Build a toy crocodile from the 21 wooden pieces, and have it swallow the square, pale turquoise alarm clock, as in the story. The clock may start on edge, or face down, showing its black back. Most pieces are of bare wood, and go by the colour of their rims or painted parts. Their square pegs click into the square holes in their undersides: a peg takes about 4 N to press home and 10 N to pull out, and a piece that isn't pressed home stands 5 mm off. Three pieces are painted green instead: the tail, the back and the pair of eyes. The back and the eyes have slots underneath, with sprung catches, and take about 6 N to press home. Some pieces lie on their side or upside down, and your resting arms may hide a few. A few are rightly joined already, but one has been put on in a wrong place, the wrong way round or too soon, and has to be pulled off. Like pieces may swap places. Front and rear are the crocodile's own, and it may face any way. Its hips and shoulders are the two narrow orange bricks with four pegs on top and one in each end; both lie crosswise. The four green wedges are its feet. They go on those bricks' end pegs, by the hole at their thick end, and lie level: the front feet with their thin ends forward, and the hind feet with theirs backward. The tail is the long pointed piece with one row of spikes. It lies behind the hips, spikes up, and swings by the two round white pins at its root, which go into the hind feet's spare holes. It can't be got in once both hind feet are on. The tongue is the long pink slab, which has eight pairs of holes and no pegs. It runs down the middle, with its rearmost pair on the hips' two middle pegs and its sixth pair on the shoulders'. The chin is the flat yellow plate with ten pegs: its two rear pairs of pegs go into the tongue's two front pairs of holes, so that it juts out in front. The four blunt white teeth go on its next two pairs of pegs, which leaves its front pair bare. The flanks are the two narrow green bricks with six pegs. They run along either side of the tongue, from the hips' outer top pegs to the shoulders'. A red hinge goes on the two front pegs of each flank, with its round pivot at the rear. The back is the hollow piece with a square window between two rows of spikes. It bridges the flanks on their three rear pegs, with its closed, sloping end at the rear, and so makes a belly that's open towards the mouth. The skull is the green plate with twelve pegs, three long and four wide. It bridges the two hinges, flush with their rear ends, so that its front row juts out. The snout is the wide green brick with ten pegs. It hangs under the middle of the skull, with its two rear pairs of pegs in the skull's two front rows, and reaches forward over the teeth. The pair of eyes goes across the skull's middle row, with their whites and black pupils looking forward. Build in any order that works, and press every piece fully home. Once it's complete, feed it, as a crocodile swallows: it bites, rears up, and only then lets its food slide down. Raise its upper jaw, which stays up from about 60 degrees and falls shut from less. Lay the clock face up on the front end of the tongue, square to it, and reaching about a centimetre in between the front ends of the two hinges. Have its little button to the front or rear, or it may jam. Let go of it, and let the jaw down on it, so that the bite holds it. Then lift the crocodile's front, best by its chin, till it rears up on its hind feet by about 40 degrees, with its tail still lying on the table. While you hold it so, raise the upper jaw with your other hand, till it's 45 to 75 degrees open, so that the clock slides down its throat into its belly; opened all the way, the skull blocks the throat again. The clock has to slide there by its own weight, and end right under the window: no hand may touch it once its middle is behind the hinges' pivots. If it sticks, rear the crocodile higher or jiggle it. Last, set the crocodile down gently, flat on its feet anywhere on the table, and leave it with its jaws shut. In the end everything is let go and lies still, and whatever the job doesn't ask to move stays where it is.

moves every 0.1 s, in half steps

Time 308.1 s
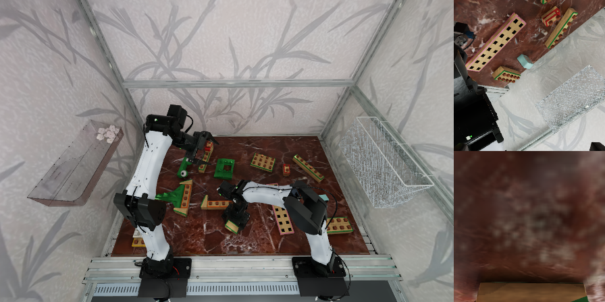C550 R505717321482593469586500449063 L486638364577563507536448578079

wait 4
R500490500 L503508505522514501500
R500480500 L503514511542528504500
R500460502501494504490 L502532507566546508500
R501440504503488511490 L502536499586560509500
R494424517511470531490 L499544485594568510494
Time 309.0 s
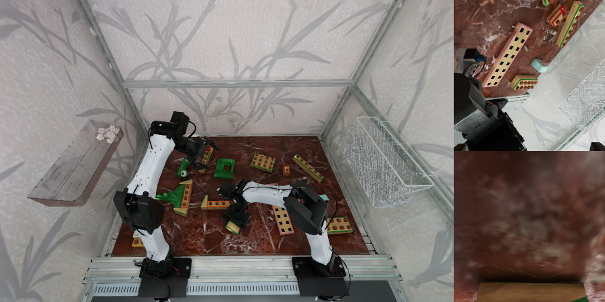C550 R506716320483593468588500452062 L486648364576565504552436557078

R480412530520454554490 L500546484600572510494
R477412542530440571490 L499550485600574510494
R479424544537432577490 L501554486598576511500
R482438541541432576490 L503554488596576511495
R479442542546434575490 L503556486597576509500
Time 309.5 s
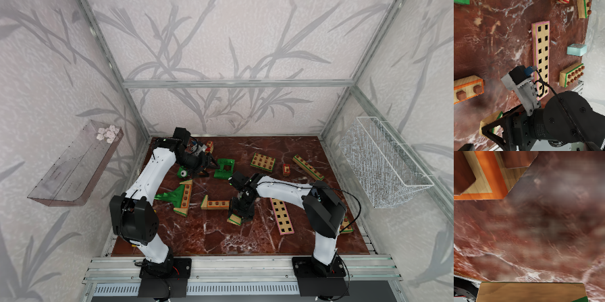C550 R507707327461588473592535482062 L485664359574568502568426498070

R479446544550438574490 L506556485597578509495
R477446546554440573490 L506556485597578507500
R478448546561442570490 L507554487597578507495
R478450546565442569490 L505556487595578507500
R478448546570444568490 L507554489595580507500
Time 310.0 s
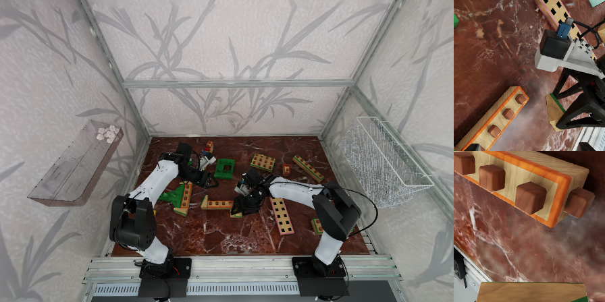C550 R509705333441578480575562521062 L484681354571570501556444439063

R478446550572444567490 L507556489596580505500
R479444551577446566490 L507556489596580505494
R479442551581448565490 L507558487594580504494
R482442549586448562490 L509556490588574503494
R482438549590450561490 L510556492582570501500
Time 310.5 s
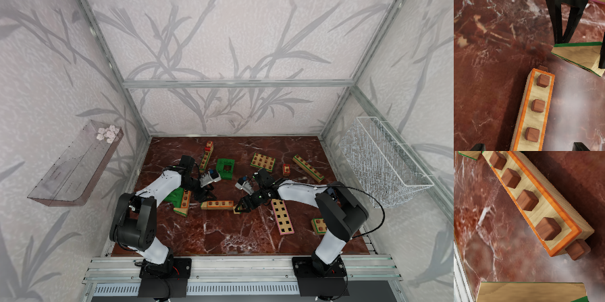C550 R510705340426566488546564561062 L484696349569572501520482404056

R481440551595452558490 L512556493562554501500
R484442550597454557490 L514556493545540501500
R484446550598456555490 L515546489522524501500
R486452550601458551490 L514536485506512501500
R489464547598460546490 L511516490502506499500
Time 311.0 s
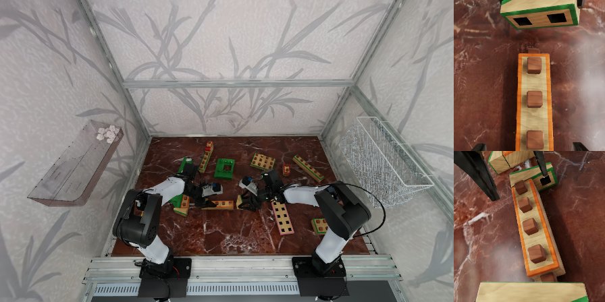C550 R512703346413550498517534593062 L485706346568573500502499400055

R492478543593462541490 L508508494
R491492537578470533490 L506502493
R491496531565476528490 L506502493
R487504521544482523490 L506502493
R484508517529488517490 L504502493
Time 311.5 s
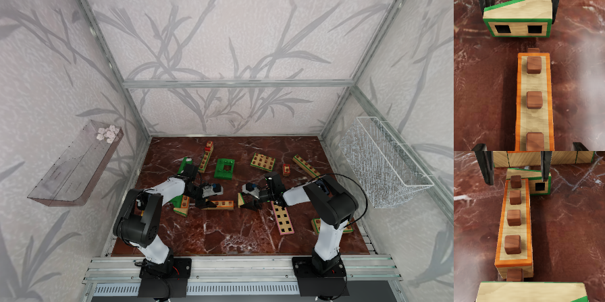C550 R513709350409540502504504600062 L485707346568573500501499400055

R485508511517490514490 L506500493
R486508505512492511490 L505498495
R487502503508492510490 L505498497
R488498499506492510490 L502496499
R489492502506494510490
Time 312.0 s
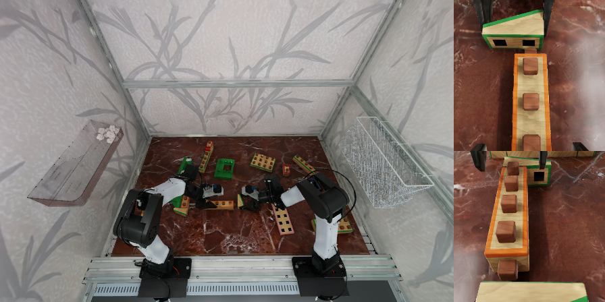C550 R513713350408539502503502600062 L485707346568573500501499400055

R492492500504494507490
R494490501504494507490
R494490501504494507490
R494490501502494507490
R492490500502494507490
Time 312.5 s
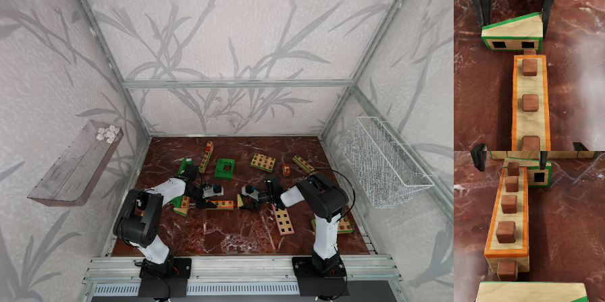C550 R512713350408538502502501600062 L486707346569573500500499400055

R494490501502494507490
R493490502503496505490
R495490505503496505490
R495490505
R496492507
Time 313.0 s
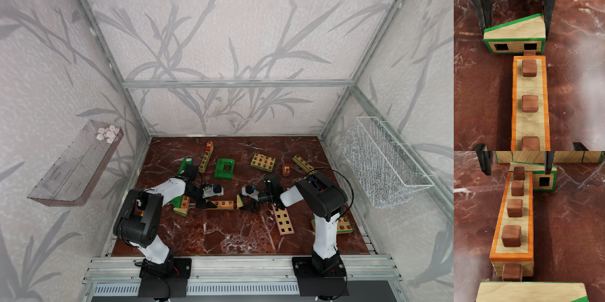C550 R512712349407536499500502600062 L486707346569572500500499400055

R497494505
R497496503
hold
hold
hold
L506508508504498499500
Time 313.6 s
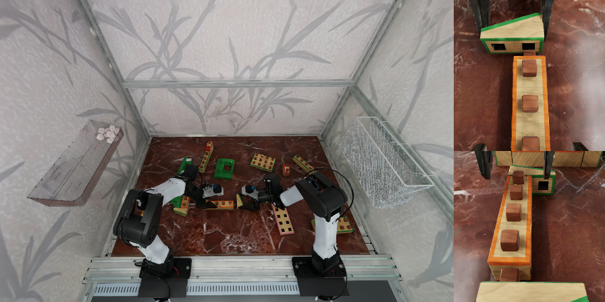C550 R512712350407536499499500600062 L486707346569572500500499400055

L512514517506496499500
L519528517507496498500
L525540516506498499500
L521552507500498500500
L519552505
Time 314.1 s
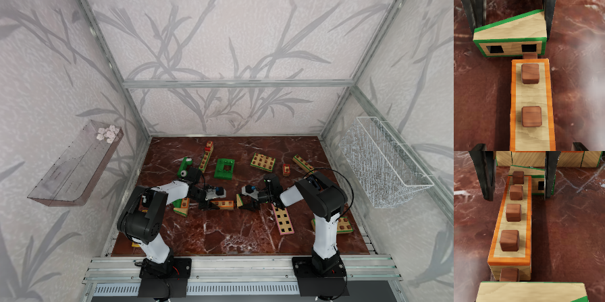C550 R512712350407536499499500600062 L489712346570571500499501400055

L512542501497496503500
L509534498497498505500
L505524503497498505500
L501520504497496505500
L499516506497496503500
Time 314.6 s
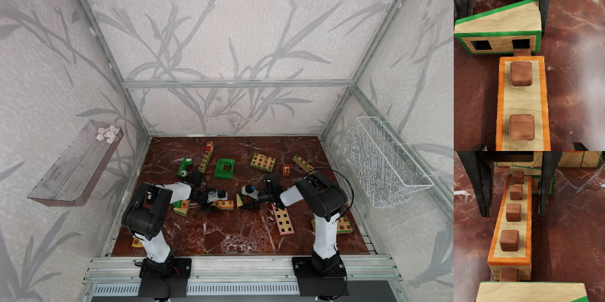C550 R512712350407536499499500600062 L490716345570571499498500400055

L499512506
L499514506
L499514506
L499512506
L499508504
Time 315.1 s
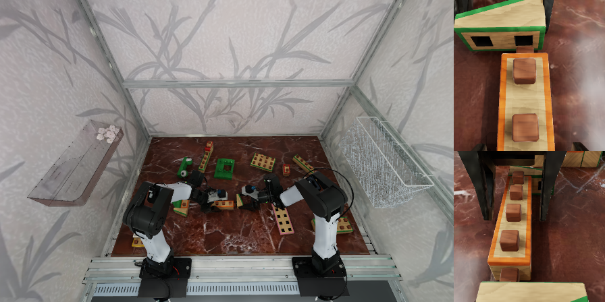C550 R512712350407536499499500600062 L490717345570572499499499400055

L499504504
hold
hold
hold
hold
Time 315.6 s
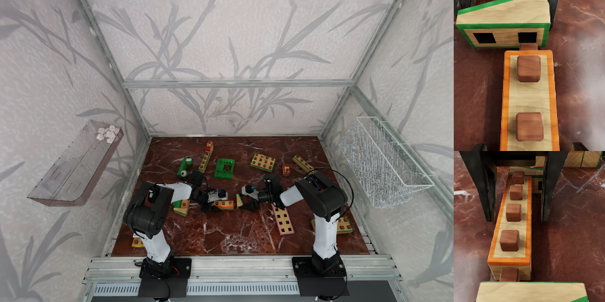C550 R512712350407536499499500600062 L490718345569572499500499400055

L500498500500500500460
L500498500500500500460
L500500500500500500463
L500498500500500500470
L500498500500500500470
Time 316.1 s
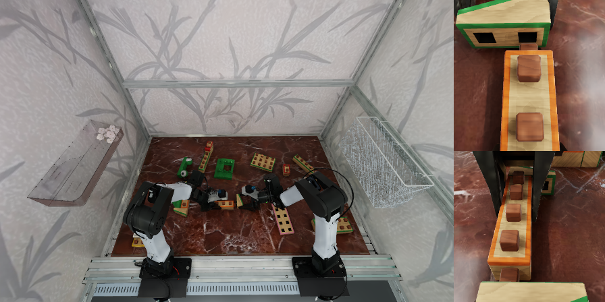C550 R512712350407536499499500600062 L490718346569572500500499400031

L500498500500500500470
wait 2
L492510492497500505490
L485522486493498511490
L485520486493498511490
L486520488495498511490
L486520490495498511490
L486520490495498511490
L486520490495498511490
L486520490495498511490
L488518489496498509490
L488518489496498509490
L488518489496498509490
L488516489496498509490
L488516489496498509490
L488516489496498509490
L488516489496498507490
L488516489496498507490
L488516489496498507490
L488516489494498509490
R500498502504502501490 L488516489494498509490
R497496503505502503490 L488516489494498509490
R498502500 L488516489494498509490
R499508494500500502490 L488516489494498509490
R502514490 L488516489494498509490
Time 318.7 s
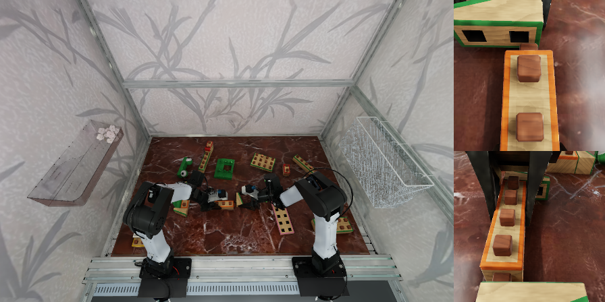C550 R511711351406534502500496600062 L490718346569572500500499400031

R503512488 L488516489494498509490
R503510488 L488516489494498509490
R503508488 L488516489494498509490
R503508488 L488516489494498509490
R503508488 L488516489494498509490
R502508490 L488516489494498509490
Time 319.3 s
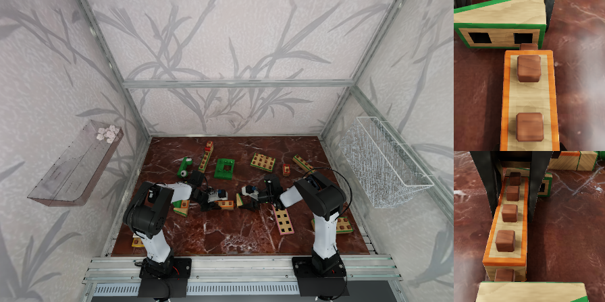C550 R511712350406534501500497600062 L490718346569572500500499400031

R499504494 L488516489494498509490
R499502496 L488516489494498509490
L488516489494498509490
L488516489494498509490
L488516489494498507490
L488516489494498509490
L488516489494498509490
R500502498500500498490 L488516489494498509490
R501504496499498496490 L488516489494498509490
R499502498 L488516489494498507490
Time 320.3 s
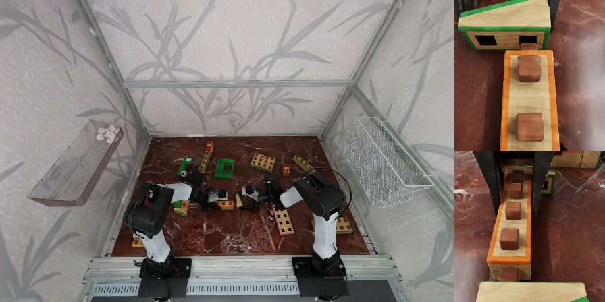C550 R511713350406535500500499600062 L490718346569572500500499400031

R498498500 L488516489494498509490
R498496501 L488516489494498509490
R497494503 L488516489494498509490
R497494503 L488516489494498509490
R497494505 L488516489494498509490
R497494505 L488516489494498509490
R497494503 L488516489494498507490
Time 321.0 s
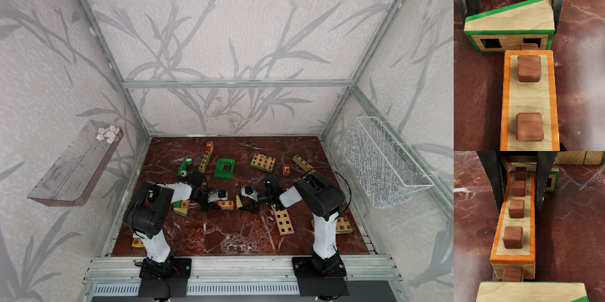C550 R511713349407536499499500600062 L490718346569572500500499400031

R499494504 L488516489494498509490
R501494504 L488516489494498509490
R501494504 L488516489494498509490
R501494504 L488516489494498507490
R499494506 L488516489494498507490
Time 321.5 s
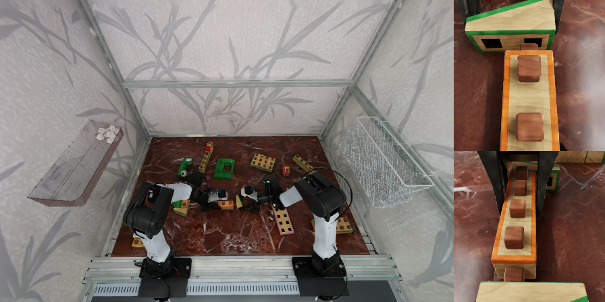C550 R511713349407537499499501600062 L490718346569572500500499400031

R499494506 L488516489494498509490
R499494506 L488516489494498509490
R499494506506502501490 L488516489494498509490
R499492506506502501490 L488516489494498507490
R499492506508500502490 L488516489494498509490
R499492506508500502490 L488516489494498509490
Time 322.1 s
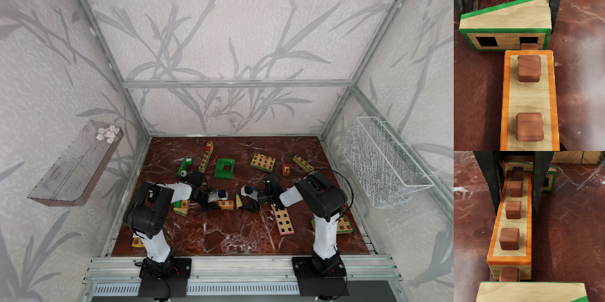C550 R511713350407537501500499600062 L490718346569572500500499400031

R499494504 L488516489494498507490
R499496504 L488516489494498507490
R500496502 L488516489494498509490
L488516489494498509490
L488516489494498509490
L488516489494498507490
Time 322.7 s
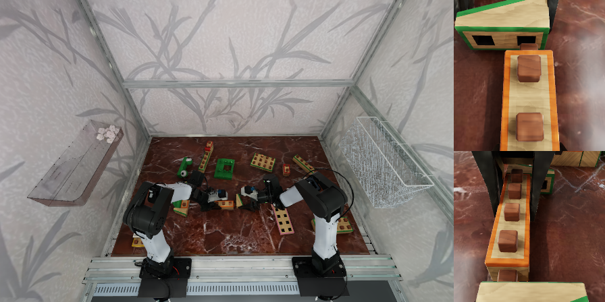C550 R511712350407537501500497600062 L490718346569572500500499400031

L488516489494498507490
L488516489494498507490
L488516489494498509490
L488516489494498509490
L488516489494498507490
L488516489494498507490
L488516489494498507490
R500502498 L486520488494498509490
R500504498 L487524487493498511490
R501508496496500499490 L487524487493498511490
R501512496 L487524487493498511490
R501514496 L487524487493498511490
R501516494494500499490 L487524487493498511490
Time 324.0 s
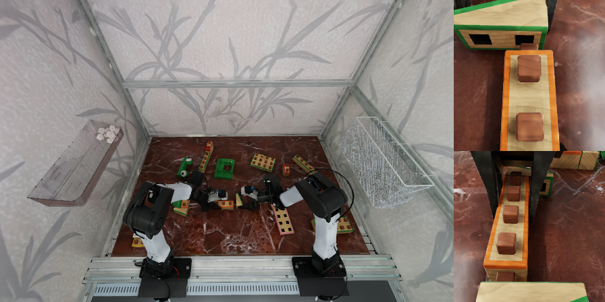C550 R511711350407536502500496600062 L490718346569572500500499400031

R498516493494500499490 L487524487493498511490
R494516492492500498490 L487524487493498511490
R489514493494500499490 L487524487493498511490
R485516494492500498490 L487524487493498511490
R485514494492500498490 L487524487493498511490
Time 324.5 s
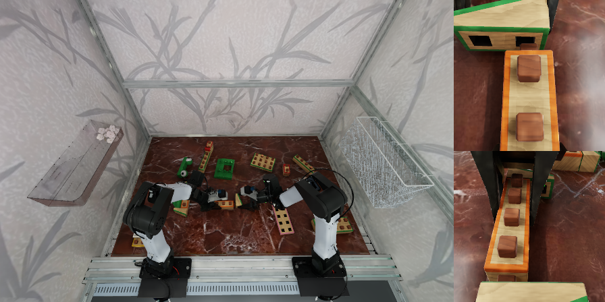C550 R510711350407536502500495600062 L490718346569573500500499400031

R481514495494500499490 L487524487493498511490
R473506493496498501490 L488526483491498510490
R465500493500496502490 L488530481491500510490
R457492492503492505490 L489532477489500510490
R449482490508488510490 L492536473489502512490
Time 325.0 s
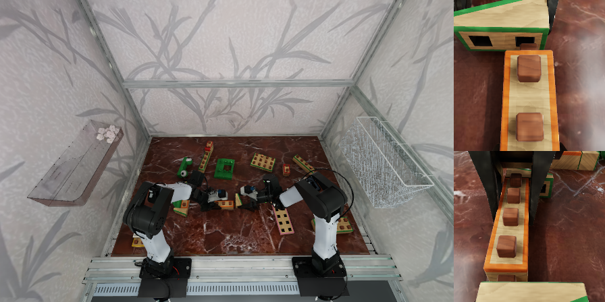C550 R510711350407536502501497600062 L490718346569573500500499400031

R441472488511486513490 L493538469487502511490
R433464486515484516490 L494540466487502511490
R433464486515484516490 L494540466487502511490
R435464486515484516490 L494540466487502511490
R438466485513484515490 L496540466487504511490
R438466485513482515490 L498540467485504511490
R451480490508488510490 L494536472487502509490
R465494493503492505490 L493530478489500510490
R477504494500496502490 L490528483492500508490
R491514496495500497490 L489524487492498508490
R489514495 L489524487492498508490
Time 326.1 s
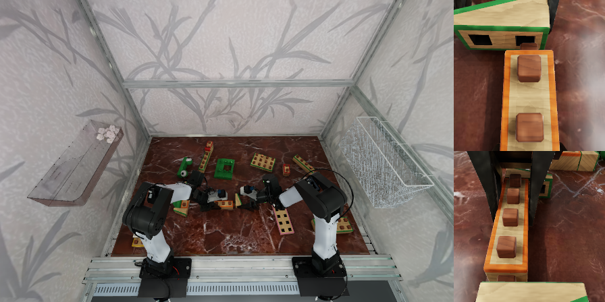C550 R510711350407536502501496600062 L490718346568573500501500400031

R489514495 L489524487492498508490
R489514495 L489524487492500508490
R489512495 L489524487492498508490
R489512495 L489524487492498508490
R489512495 L489524487492498508490
R489512495 L489524487492500508490
R489512495 L489524487492500508490
R489510495 L489524487492498508490
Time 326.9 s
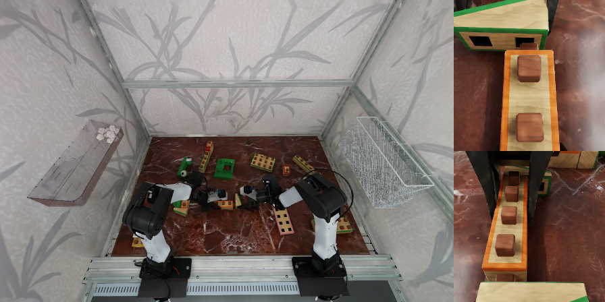C550 R510712350407537503502497600062 L490718346568573500501500400031

R489510495 L489524487492498508490
R489508495 L489524487492498508490
R489506495 L491524487492500508490
R489502495 L491524486492500508490
R491498496 L491524486492500508490
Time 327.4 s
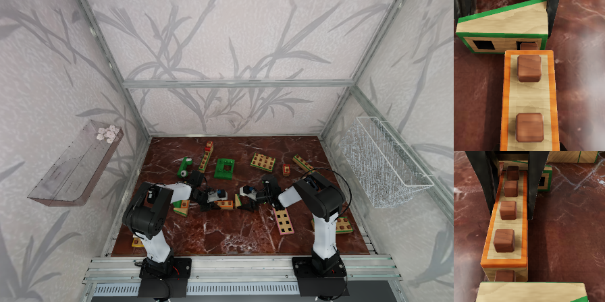C550 R510713350407538502502499600062 L490718346568573500501500400031

R491498496 L491524486492500508490
R491498496 L491524487492500508490
R491498496 L491524487492500508490
R491498496 L491524487492500508490
R491498496 L491524486492500508490
R491498496 L491524486492500508490
R491498496 L491524487492500508490
R491498496 L491524486492500508490
R493496496 L491524486492500508490
R497496497 L491524486492500508490
R505492495 L491524486492500508490
R514488495501496502490 L491524486492500508490
R518486494 L491524486492500508490
R524484495 L491524486492500508490
R524484494 L491524487492500508490
R524484495 L491524487492500508490
R523484499 L491524486492500508490
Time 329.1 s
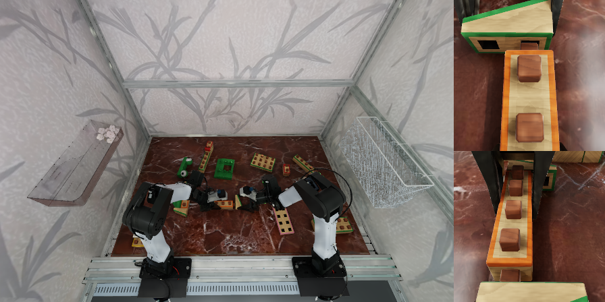C550 R510713350408538501500499600062 L490718346568573500501500400031

R522484501 L491524486492500508490
R522482501 L491524487492500508490
R518486500 L491524486492500508490
R513496497 L491524486492500508490
R506506491 L491524487492500508490
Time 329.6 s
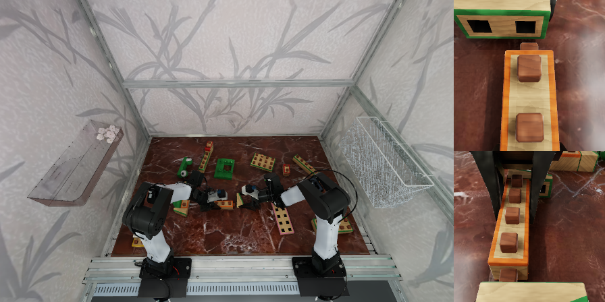C550 R512710350407536501500497600063 L490718346568573500501500400031

R498510491 L491524487492500508490
R493508496 L491524486492500508490
R488510499 L491524486492500508490
R487512501 L491524486492500508490
R487514501 L491524486492500508490
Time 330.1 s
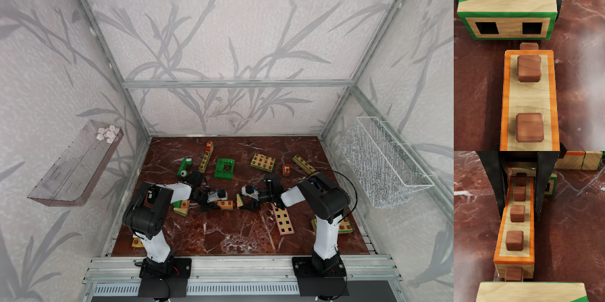C550 R512710349407536500499498600063 L490718346568573500501500400031

R489516503 L491524486492500508490
R493516504 L491524486492500508490
R493518504 L491524486492500508490
R495518505 L491524486492500508490
R495518505 L491524487492500508490
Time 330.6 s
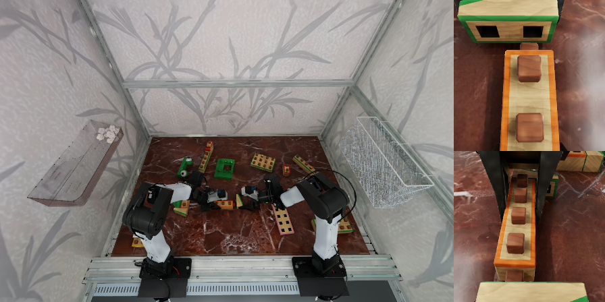C550 R511711349407536500499498600063 L490718346568573500501500400031

R495514505 L491524486492500508490
R497506505 L491524487492500508490
R496500507 L491524486492500508490
R498500508 L491524486492500508490
R499500506 L491524486492500508490
